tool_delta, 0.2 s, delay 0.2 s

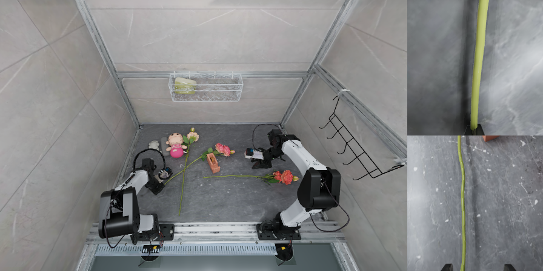R 279 748 427, -50 87 3, 7 0 100, 40. L -255 873 338, 11 99 10, 76 -2 -64, 2. Camera 889, 0 76 65, 100 0 0

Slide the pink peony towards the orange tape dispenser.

R500500500500500500501 L564512508501502498498
